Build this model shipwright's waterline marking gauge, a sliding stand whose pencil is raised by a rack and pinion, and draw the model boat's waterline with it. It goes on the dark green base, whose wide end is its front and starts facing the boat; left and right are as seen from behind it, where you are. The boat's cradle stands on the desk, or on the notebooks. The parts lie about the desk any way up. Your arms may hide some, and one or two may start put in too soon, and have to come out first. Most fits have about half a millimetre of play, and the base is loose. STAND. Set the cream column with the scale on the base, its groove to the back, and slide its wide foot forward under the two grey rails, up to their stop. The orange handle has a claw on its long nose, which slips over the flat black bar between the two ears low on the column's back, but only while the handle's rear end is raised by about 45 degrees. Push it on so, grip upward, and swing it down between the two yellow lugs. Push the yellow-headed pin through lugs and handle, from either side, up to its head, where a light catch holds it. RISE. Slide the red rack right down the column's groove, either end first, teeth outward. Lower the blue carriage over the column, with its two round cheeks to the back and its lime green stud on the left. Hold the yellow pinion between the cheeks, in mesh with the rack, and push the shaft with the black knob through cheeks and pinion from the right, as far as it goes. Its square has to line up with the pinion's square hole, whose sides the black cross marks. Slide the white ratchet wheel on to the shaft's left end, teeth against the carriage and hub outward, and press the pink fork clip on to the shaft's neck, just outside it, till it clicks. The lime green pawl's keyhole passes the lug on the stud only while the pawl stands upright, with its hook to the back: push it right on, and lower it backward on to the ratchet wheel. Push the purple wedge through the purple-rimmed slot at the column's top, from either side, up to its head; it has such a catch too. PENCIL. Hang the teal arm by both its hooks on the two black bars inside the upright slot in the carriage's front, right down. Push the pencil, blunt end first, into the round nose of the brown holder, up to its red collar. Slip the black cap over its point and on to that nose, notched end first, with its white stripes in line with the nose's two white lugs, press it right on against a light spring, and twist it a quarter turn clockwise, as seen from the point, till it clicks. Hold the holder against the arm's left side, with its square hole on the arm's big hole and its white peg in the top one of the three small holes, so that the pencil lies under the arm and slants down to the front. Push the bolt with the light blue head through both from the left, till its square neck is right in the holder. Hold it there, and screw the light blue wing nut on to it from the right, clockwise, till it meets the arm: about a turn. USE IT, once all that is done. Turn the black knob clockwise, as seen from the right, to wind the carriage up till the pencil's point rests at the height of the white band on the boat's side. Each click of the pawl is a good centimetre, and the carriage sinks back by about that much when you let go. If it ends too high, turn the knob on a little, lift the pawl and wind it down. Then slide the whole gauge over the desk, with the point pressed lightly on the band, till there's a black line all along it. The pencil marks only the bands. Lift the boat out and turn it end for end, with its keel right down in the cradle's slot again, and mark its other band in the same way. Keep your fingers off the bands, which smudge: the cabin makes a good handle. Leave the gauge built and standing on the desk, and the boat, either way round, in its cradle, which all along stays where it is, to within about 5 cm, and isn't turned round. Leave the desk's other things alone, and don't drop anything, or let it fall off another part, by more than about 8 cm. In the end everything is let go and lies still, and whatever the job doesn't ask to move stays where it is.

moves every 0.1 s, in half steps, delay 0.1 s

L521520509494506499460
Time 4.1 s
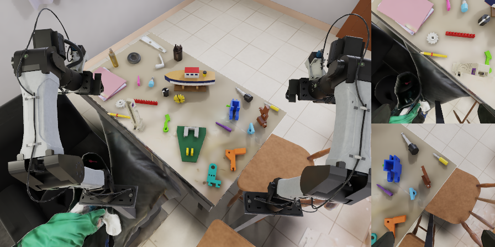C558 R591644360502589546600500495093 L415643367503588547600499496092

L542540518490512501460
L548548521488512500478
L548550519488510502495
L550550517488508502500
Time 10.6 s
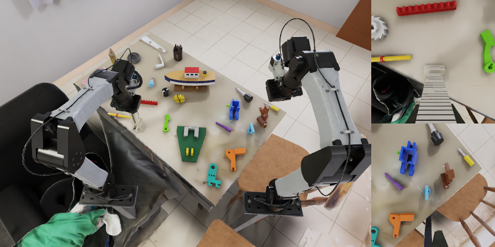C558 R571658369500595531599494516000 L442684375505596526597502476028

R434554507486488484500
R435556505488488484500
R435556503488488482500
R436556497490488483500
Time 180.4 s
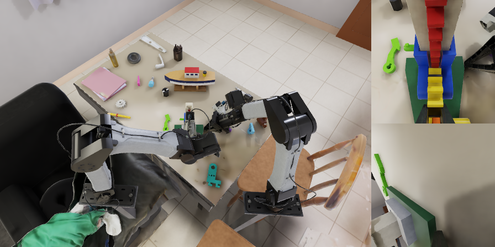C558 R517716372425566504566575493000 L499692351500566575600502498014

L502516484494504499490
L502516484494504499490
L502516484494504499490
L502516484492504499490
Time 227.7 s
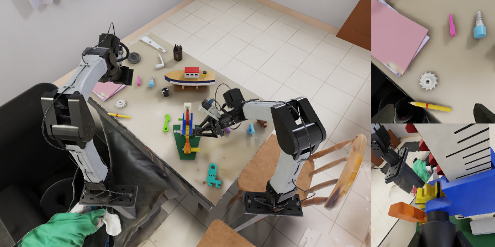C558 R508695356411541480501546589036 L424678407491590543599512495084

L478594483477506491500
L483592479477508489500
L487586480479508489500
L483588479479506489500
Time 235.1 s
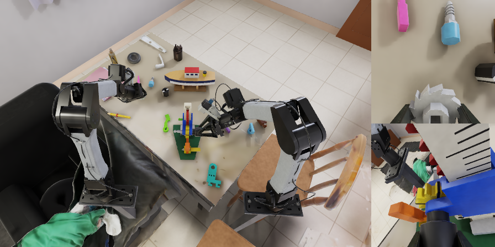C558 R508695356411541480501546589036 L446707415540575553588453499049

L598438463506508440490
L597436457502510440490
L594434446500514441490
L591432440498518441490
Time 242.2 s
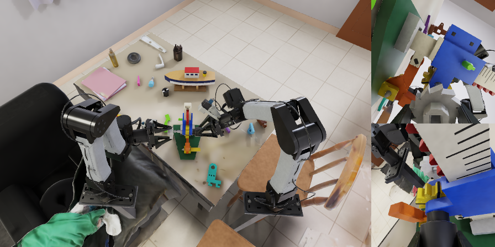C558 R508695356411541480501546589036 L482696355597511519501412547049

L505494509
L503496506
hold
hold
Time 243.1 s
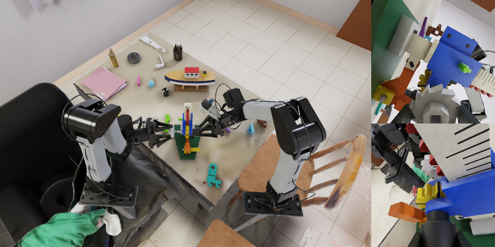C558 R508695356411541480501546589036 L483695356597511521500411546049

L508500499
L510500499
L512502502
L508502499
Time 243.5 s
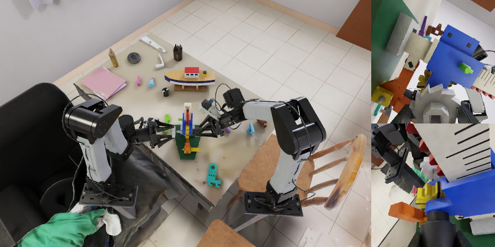C558 R508695356411541480501546589036 L485695356597511521500411545049

L504502501
hold
hold
L510500497500502500508
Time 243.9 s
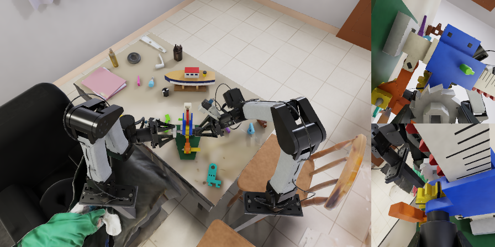C558 R508695356411541480501546589036 L485695356597511521500411545049

L521498497
L521498497
L521500497
L521500497
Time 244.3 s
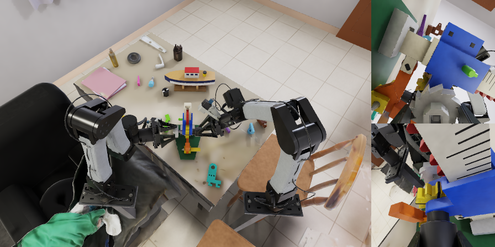C558 R508695356411541480501546589036 L488695356597511521500411545049

L521500497
L514500498
L512500498
L515500496
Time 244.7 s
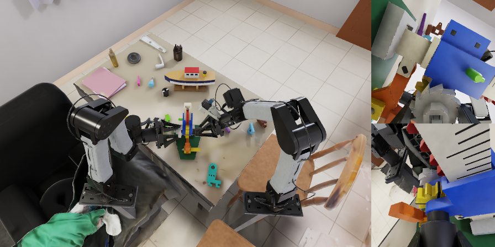C558 R508695356411541480501546589036 L491695356597511521500411545049

L512500498
L506500497
L505498497
L505498497
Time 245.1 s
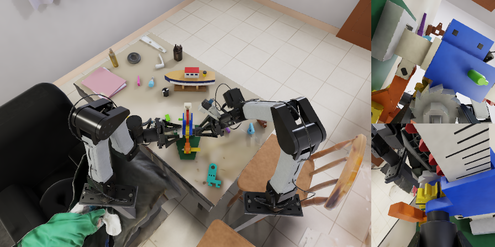C558 R508695356411541480501546589036 L492695356597511521500411546049

L505498497
L505498497
L505498497
L505498497
L505498497
L505498497
L505498497
L505498497
L503498496
L503498496
L503498496500502498514
L503498496500502498514
L496502499498500500508
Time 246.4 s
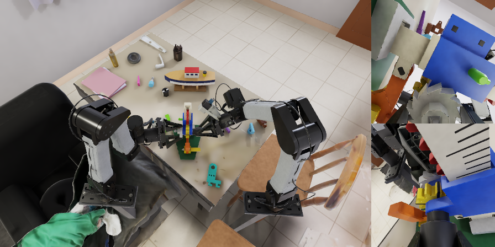C558 R508695356411541480501546589036 L494694355598509518500410544062

L489510505496496501500
L489510505496496501500
L489508505
L491504505
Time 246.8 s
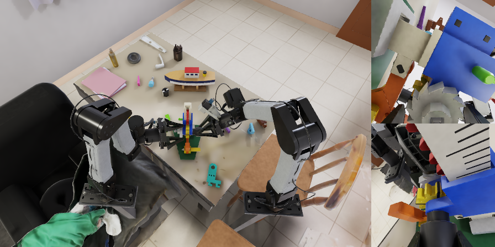C558 R508695356411541480501546589036 L494694355598510518501411545062

L494502501
L470502500500496502500
L443500500499494504500
L441500520507490507500
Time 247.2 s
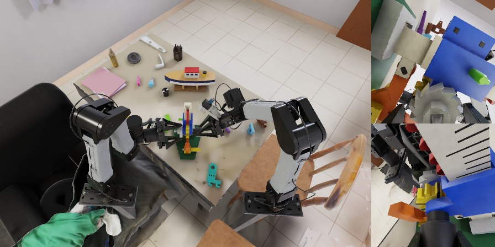C558 R508695356411541480501546589036 L489696357597512522500413549062

L457494536517490510500
L478496558524490513500
L491492578532488517500
L499486593536486517500
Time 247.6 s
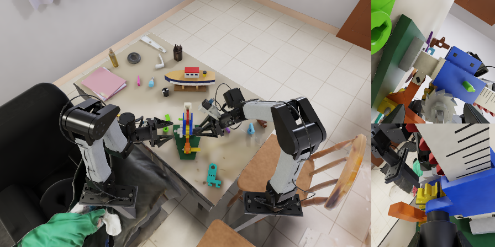C558 R508695356411541480501546589036 L483699363594519528503413549062

L494486598537482521500
L490488604537478525500
L488488601537478525500
L485486605536480529500
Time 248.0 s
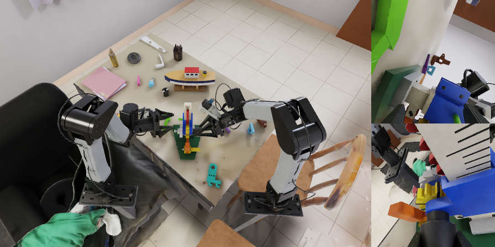C558 R508695356411541480501546589036 L482701377589527537510409541062

L481488608534480533500
L481486596532482531500
L476482598534482535481
L470488597531482539481
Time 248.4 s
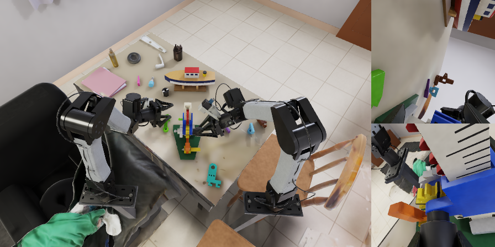C558 R508695356411541480501546589036 L480702390581536546521409535053

L474484585530486534491
L468482588529488538500
L463488590526488544500
L469486575525490536500
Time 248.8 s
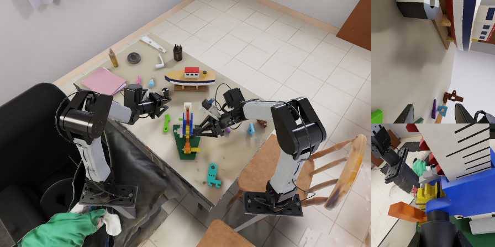C558 R508695356411541480501546589036 L476702401571546552535411530044

L464486574525492540500
L456494573520492547500
L446494581521492553500
L442490583522494558500
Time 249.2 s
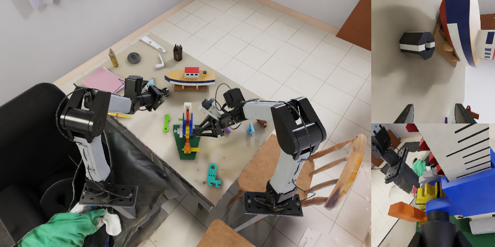C558 R508695356411541480501546589036 L471702410560557557551418527044

L439494576520496559500
L436496572518500561500
L432496565516502563500
L431494563514504562500
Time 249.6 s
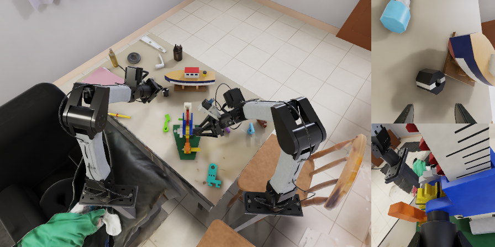C558 R508695356411541480501546589036 L462703419543569558571434526044

L430490557512506562500
L428488551510508562500
L427486544506510561500
L428484540504512561500
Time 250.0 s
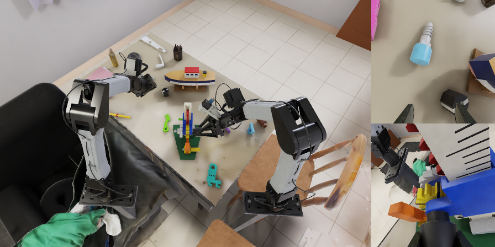C558 R508695356411541480501546589036 L453704424525579556587456523044

L426482536502514561500
L427480532500514561500
L444482527502510545500
L450486525500510540500
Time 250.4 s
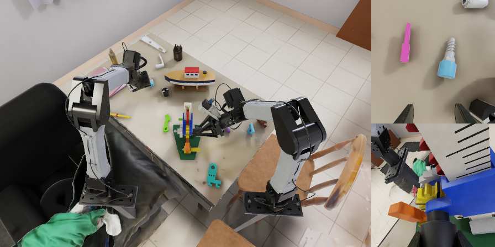C558 R508695356411541480501546589036 L444702427508584553596479518044

L453490520497510538500
L457492520497510534500
L465496521500508526500
L475500523501504520500
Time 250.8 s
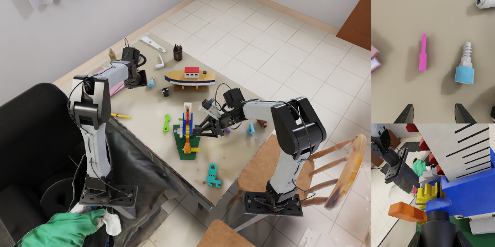C558 R508695356411541480501546589036 L439703429500587550599492514044

L481504522502504516500
L483506520502502514500
L483504520502502512500
L485500524503502510500
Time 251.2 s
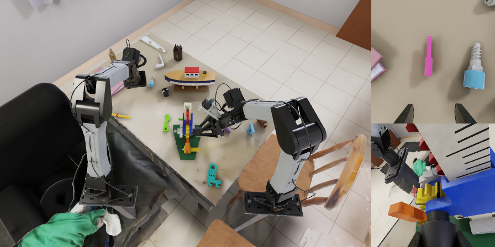C558 R508695356411541480501546589036 L437706430497587549599496512044

L485496522505502511500
L487492518505502509500
L490490515505500509500
L490490515503500508500
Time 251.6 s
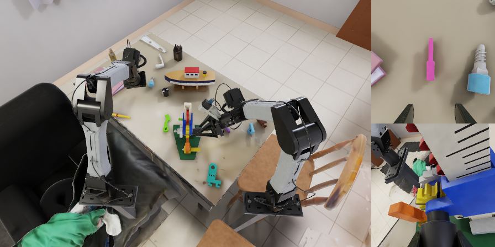C558 R508695356411541480501546589036 L437707431496587549599497512044

L490490515503500506500
L490488515505500507500
L491492509503500506500
L493494505
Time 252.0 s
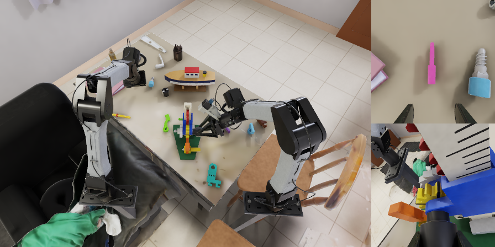C558 R508695356411541480501546589036 L436706432495587550599499512044

L497496504
hold
hold
hold
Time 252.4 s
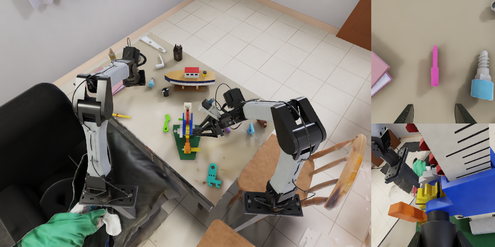C558 R508695356411541480501546589036 L435705432493586550599501512044

hold
L501514510
L500528516500502500500
L500528514
L497528510
